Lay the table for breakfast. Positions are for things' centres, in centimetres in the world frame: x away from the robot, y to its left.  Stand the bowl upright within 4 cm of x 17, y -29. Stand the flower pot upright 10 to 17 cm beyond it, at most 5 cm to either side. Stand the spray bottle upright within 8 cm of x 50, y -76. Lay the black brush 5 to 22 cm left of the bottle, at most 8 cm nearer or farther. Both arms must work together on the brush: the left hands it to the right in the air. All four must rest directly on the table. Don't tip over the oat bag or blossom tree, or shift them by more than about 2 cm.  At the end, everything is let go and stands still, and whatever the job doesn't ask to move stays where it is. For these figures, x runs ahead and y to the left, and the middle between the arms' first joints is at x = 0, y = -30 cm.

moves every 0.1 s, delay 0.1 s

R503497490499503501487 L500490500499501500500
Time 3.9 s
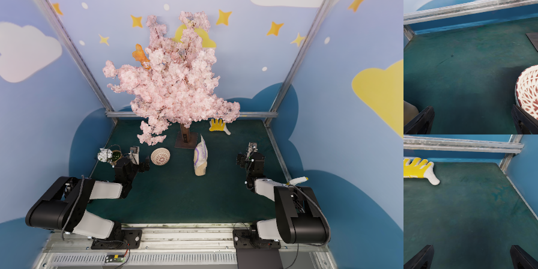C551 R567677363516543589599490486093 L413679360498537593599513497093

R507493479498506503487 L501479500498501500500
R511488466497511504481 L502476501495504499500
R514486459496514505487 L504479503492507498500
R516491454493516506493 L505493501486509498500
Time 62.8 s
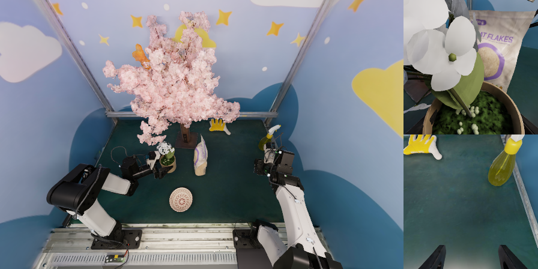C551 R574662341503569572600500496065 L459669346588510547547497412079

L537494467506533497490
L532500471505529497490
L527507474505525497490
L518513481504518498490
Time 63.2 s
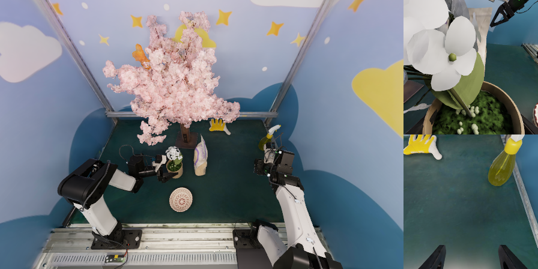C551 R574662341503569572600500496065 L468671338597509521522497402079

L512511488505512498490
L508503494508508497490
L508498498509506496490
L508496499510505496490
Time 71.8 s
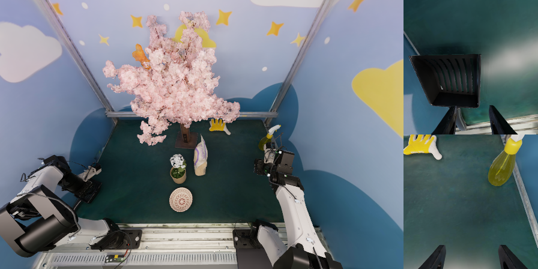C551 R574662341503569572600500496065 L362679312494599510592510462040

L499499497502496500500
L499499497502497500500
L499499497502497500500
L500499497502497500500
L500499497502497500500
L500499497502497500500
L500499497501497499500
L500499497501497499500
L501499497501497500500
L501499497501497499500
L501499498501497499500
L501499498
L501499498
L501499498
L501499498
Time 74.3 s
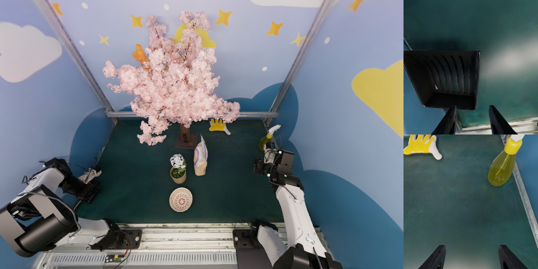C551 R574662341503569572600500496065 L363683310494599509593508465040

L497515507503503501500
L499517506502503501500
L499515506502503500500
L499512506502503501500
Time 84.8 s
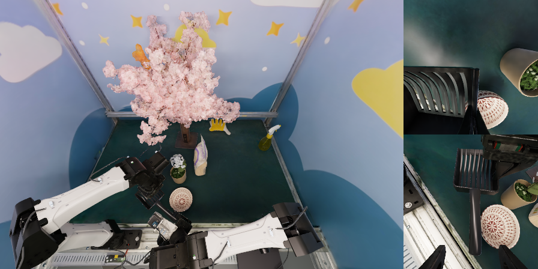C551 R466662276448564556558478579065 L450667311503599515565486575003

R504505505503501498500 L499498501
R504504505503501498500 L500498501
R503502504503501498500 L500498501
R503502504503502498500 L500498501
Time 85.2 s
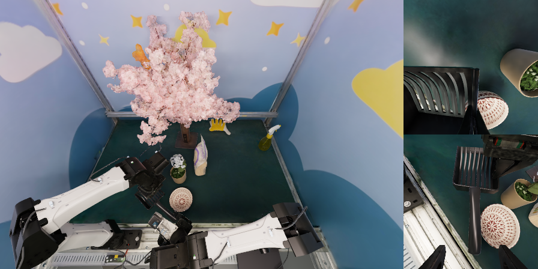C551 R466663276448564556557477579065 L449667311503599515565486575003

R503502504503502498500 L500498501
R499507509503502498500 L500498501
R494511513502502498500 L500498501
R490516518502503498500
R488518517502502499500
R488517514
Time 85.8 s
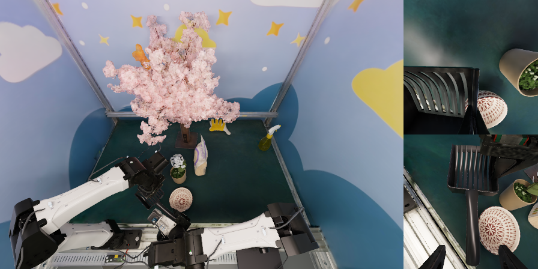C551 R464666280450564559559476577065 L450667312504599516565486575003

R491512508
R492510506
R493510505
R495512506
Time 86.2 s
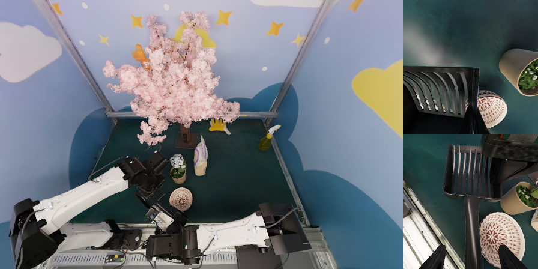C551 R461668284450563559560476576065 L450667312504599516565486575003

R497512505
R497511505
R497511505
R497512505
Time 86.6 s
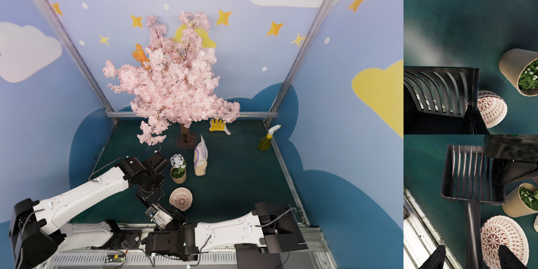C551 R460670285450563559560476576065 L450667312504599516565486575003

R497512505
R499510503
R500508501
R501507500500500498493
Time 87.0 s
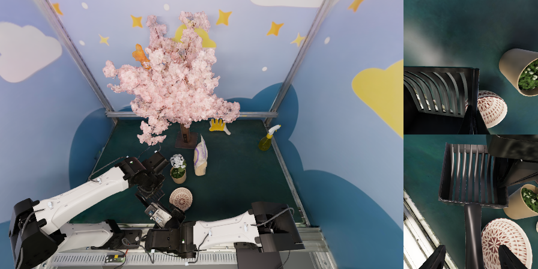C551 R458672287450563559560476576065 L450667312504599516565486575003

R501507500500500498493
R501507500500500498486
R501506500500500498486
R501506500500500498486
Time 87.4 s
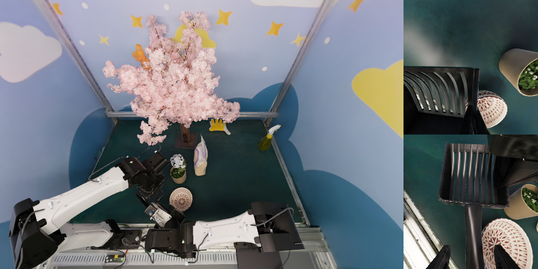C551 R458672287450563559560476576051 L450667312504599516565486575003

R501506500500500498486
R501506500500500498486
R501506500500500498486
R501505500500500498486
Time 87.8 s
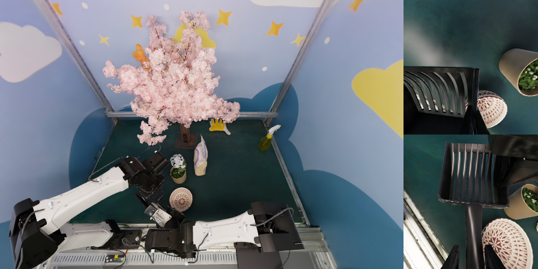C551 R458672287450563559560476576029 L450667312503599516565486575003

R501505500500500498486
R501504500500500499487
R501504500500500498493
R501504500500500498493
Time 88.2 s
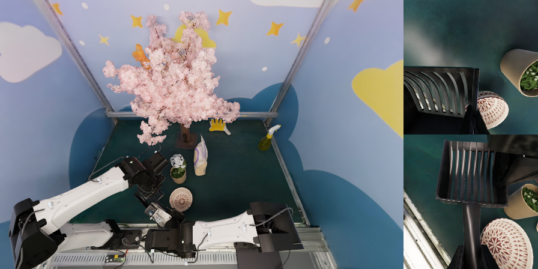C551 R458672287450563560560475576022 L449667311503599516565486575003

R501504500500500499493
R501504500
R501504500
R501504500
R501504500
R502504500
R502504500
R502503500
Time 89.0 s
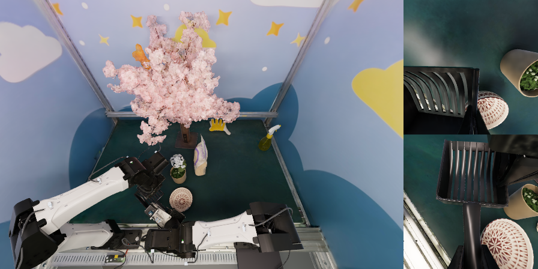C551 R458673287450563560560475576022 L449667311503599516565486575003

R502503500
R502503499
R502503499
R502503500
R502503500
R502503500
R502503500
R502503500
R502503500
R502503500
R502503499
R502503499
R502503499
R502503499
R502503499
R502503499
R502503499
R502503499 L500500500500500501534
R502503499 L500500500500500501534
L499500499500500501521
R496490501 L497501499
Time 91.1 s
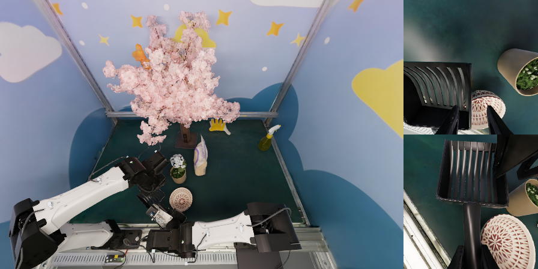C551 R460676286452565559558473577022 L450667312504599517564485575035

R494488501500501504490 L497501498
R494488501500501504490 L497501498
R494487501500501504490 L494492498
R493487501501501505490 L492483499
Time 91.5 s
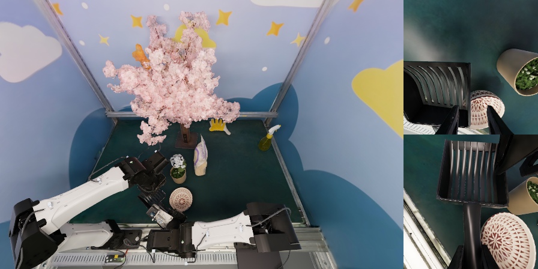C551 R461677286453566559558473577022 L450667312505598517564484575035

R493487502501501505490 L484472498
R492486502501501505490 L475466495498500503500
R492486501501501505490 L472472492497501504500
R500481504501502506490 L463484488496501505500
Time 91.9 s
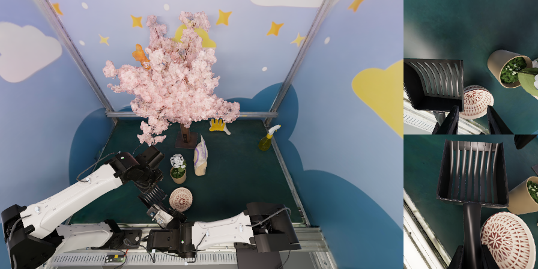C551 R461677286453566559558472577022 L448657315507598521561479577035

R507475506502502508490 L454496486495500506500
R510472507502502508490 L455502486494500506500
R518465511503504510490 L464506485494502506500
R523460514504505511490 L473508486493504506500
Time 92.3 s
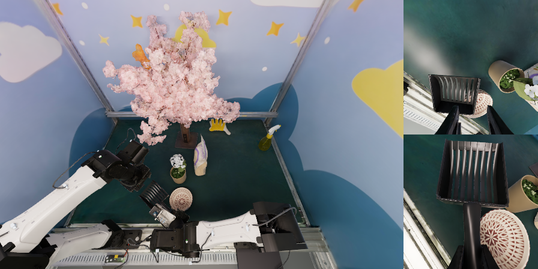C551 R464674287452565559558474577022 L437652314506597523556478580035

R531459516505506511490 L477509487493504505500
R525465515505505509490 L482509488494504505500
R525466515505506509490 L487508488494504505500
R528467516505507508490 L491508489495504504500
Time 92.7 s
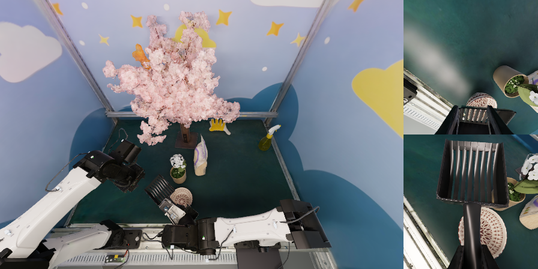C551 R471666289448561561562478575022 L432652314505598521556480580035

R535464518505507509490 L492508490495503504500
R528466516505507508490 L493508490495503504500
R530467516505508508490 L493508491495503504500
R532470516505508507490 L493508491495503504500
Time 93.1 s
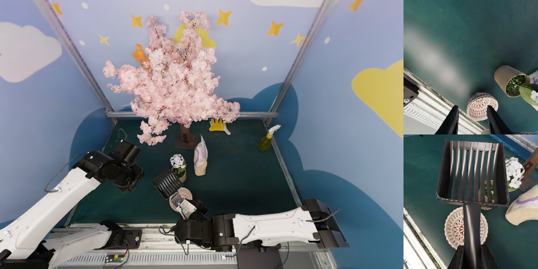C551 R480658292447556564567481572022 L432652313505598521557480580035

R539469518505509508490 L493508491495503504500
R532472516505509508490 L493508491495503504500
R533474516505510507490 L493508491495503504500
R535477517505510506490 L494507492496502504500
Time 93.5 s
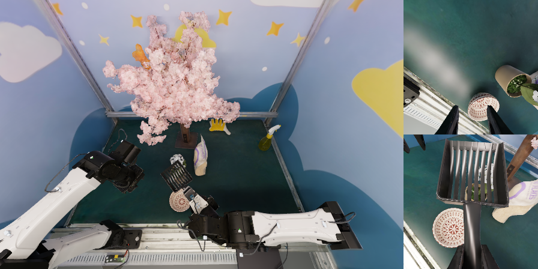C551 R489650296447551568572484568022 L431652313504598520558481579035

R542476519504512507490 L496504494497501503500
R535477517504510507490 L497502497
R536480517504511507490 L498502499
R538484519503511505490 L498501499
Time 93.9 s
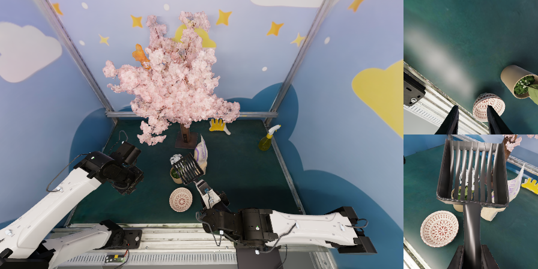C551 R500645300450547573578487562022 L431653311503598517559484579035

R544484521503513506490 L498501500
R535485517503510505490 L498501500
R533491517502509504490 L498501500
R533496519500509503490
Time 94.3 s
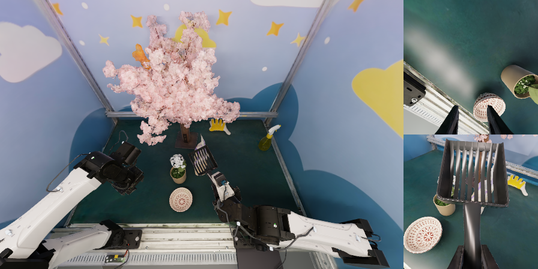C551 R512641306457543579586492551022 L430653311503598517559484579035

R537500522499510503490 L499501500
R527497515500505503490
R522501515500503503490
R520505517500502502490
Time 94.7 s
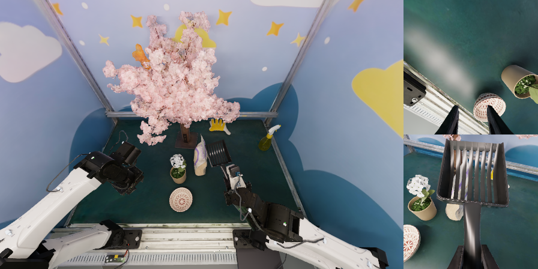C551 R524643313468544584592495538022 L430653311503599517559485579035

R524507523499505503490
R514499518502501504490
R507498519503499505490
R506500523504498505490
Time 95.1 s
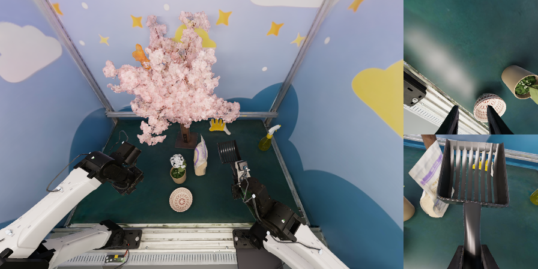C551 R535650319479551584596495527022 L430654311502599517559485579035

R512504529503501504490
R507499525504500503490
R503499527505498503490
R504499530506498503490
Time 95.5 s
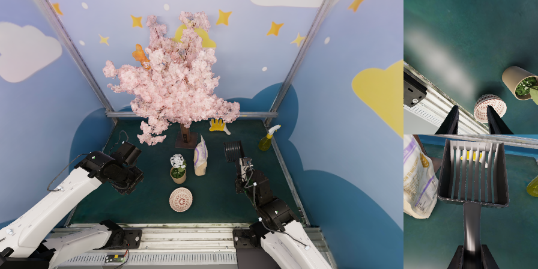C551 R542657325484556581598497521022 L430654311502599517559485579035

R511503536506501502490
R507498531507500501490
R505496533509499501490
R507496536509499501490
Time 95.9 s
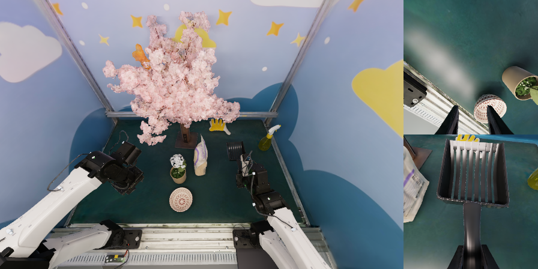C551 R547666332488562577599498516022 L430654311502599517559485579035

R513499541509501501490
R509494535509500500490
R508494536509500500490
R510492540510500500490
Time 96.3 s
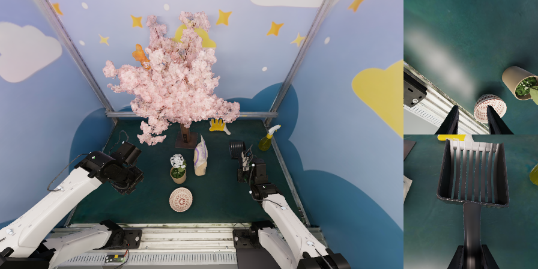C551 R551674340492566575599499512022 L430654311502599517559485579035

R515497546509502500490
R512489541510501500490
R511482546512500500490
R512479552513500500490
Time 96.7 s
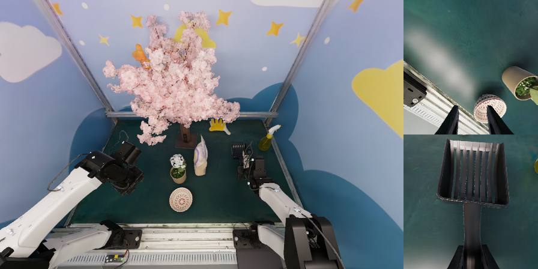C551 R556683346494571570600500508022 L430654311502599517559485579035

R516486556511500499490
R513486546511500499490
R512489545511499499490
R512490546511499499490
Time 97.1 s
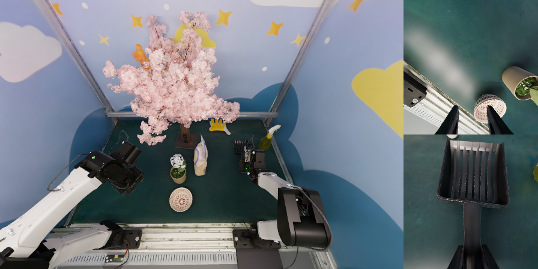C551 R561687356496572570600501504022 L430654311502599517559485579035

R512492546510499499490
R508493541511499499490
R504493536511498499490
R502491532511498499490
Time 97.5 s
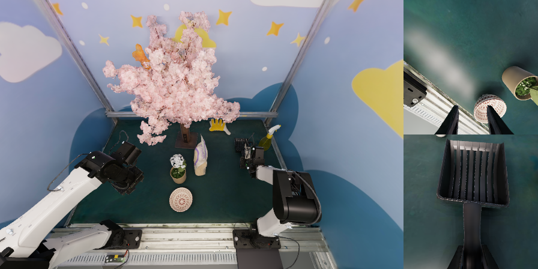C551 R564693363497572569600501503022 L430654311502599517559485579035

R502490527510498499490
R501491521509498499490
R501493518508498499490
R501495516507498499490
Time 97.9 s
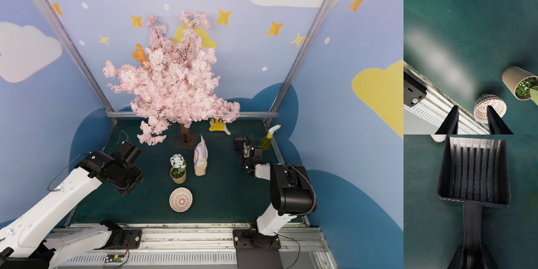C551 R564695367497570572600501503022 L430654311502599517559485579035

R501497514506499499490
R501500511505499499490
R501500510505499499490
R500503508504499499490
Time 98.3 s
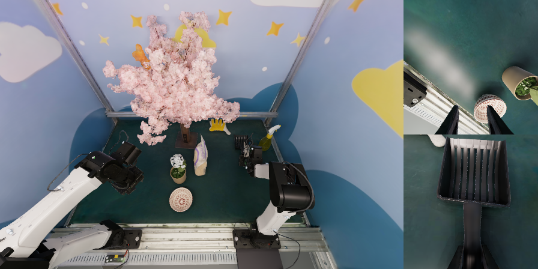C551 R564695369497567574600500503022 L430654311502599517559485579035

R500506506503499500490
R500506504
R500506503
R500506501
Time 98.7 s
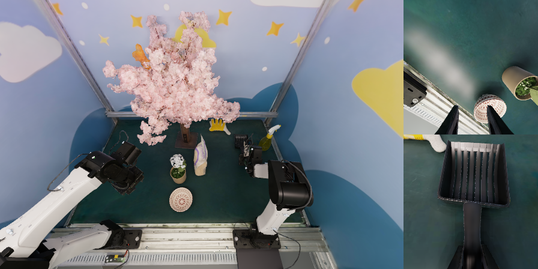C551 R564695371497565576600500504022 L430654311502599517559485579035

R500507500
R500506500
R500506500
R500506500
R500506500
R500506500
R500503497
R500500495
R500501495499499500534
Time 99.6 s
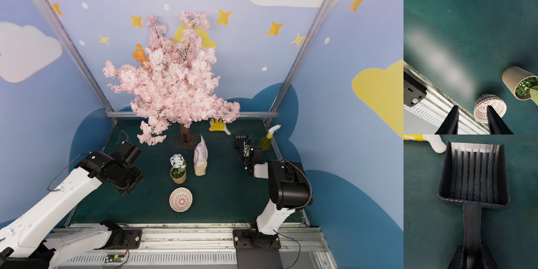C551 R564695371497565576600500504022 L430654311502599517559485579035

R500501495499499500534
R500499497500499500521
R500494502
R501492504503499499500
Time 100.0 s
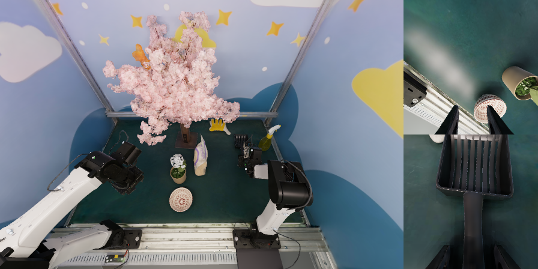C551 R564697369497567574600500504054 L430654311502599517559485579035

R501492504503499499500
R501485500503499499500
R501479496503499499500
R501464488503499499500
R501452483504499499500
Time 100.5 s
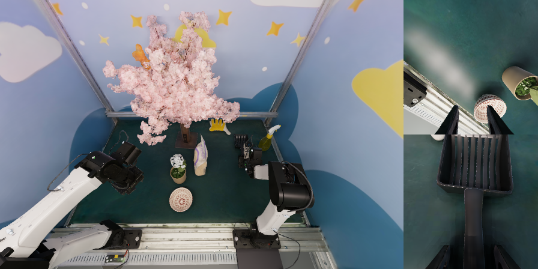C551 R564696367497568573600501504054 L430654311502599517559485579035

R501447480504499499500
R501451476
R501465477
R501476479
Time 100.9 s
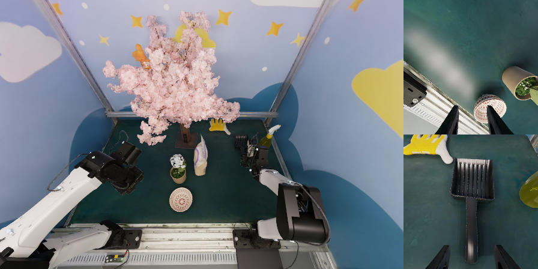C551 R564680362498564577600500503054 L430654311502599517559485579035

R500488487498498500500
R500493494
R500492499
R500490502503498499500
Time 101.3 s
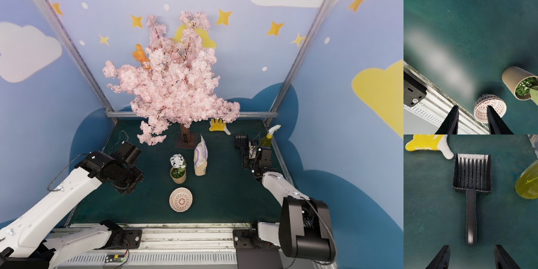C551 R564678357497567574600501503054 L430654311502599517559485579035

R500488504504498499500
R500487504504498499500
R500487504504498499500
R500487505504498499500
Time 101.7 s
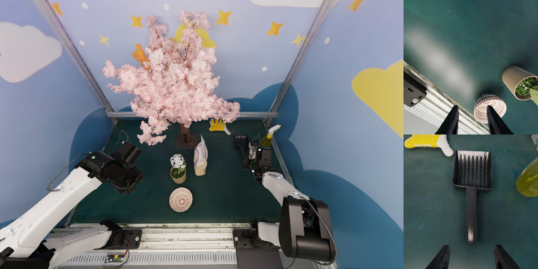C551 R564678356497568573600501503054 L430654311502599517559485579035

R500486506505498499500
R501486506505498499500
R501486506505498499500
R501485506505498499500
R500486506505498498500
R500485506505498498500
R500485507506498498500
R500485507506498498500
R501485507506498499500
R501485507506498499500
R500485507506498498500
R500485507506498498500
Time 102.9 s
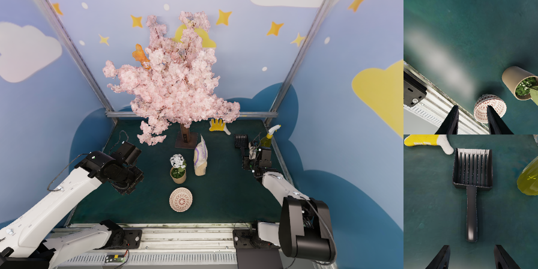C551 R564679356497569573600501503054 L430654311502599517559485579035

R501485507506498498500
R501485507506498498500
R501485507506498498500
R500485507506498499500
R500485507506499499500
R500486507505499499500
R501486506505499499500
R501486506505499499500
R501486506505499499500
R501486506505499499500
R501486506505499499500
